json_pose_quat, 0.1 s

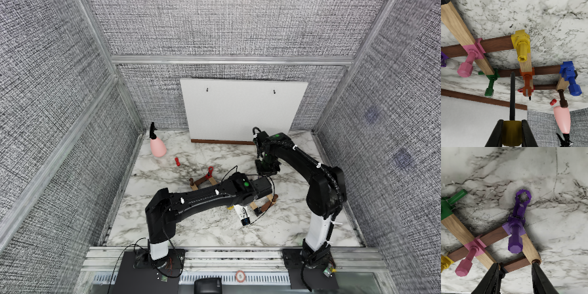R 330 -151 121, 0 0 -100, 6 -100 0, 36. L 218 5 161, 48 12 -87, -35 94 -6, 19. Camera -124 59 886, 64 0 -77, 0 -100 0
{"right": {"position": [0.330, -0.151, 0.121], "rotation": [0.001, 0.999, 0.032, 0.001], "gripper": 0.036}, "left": {"position": [0.218, 0.005, 0.161], "rotation": [0.255, -0.178, 0.950, 0.016], "gripper": 0.019}}

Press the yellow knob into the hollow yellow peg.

{"right": {"rotation": [0.002, 0.999, 0.032, 0.000], "gripper": 0.035}, "left": {"position": [0.213, 0.013, 0.148], "rotation": [0.260, -0.165, 0.950, 0.045], "gripper": 0.006}}
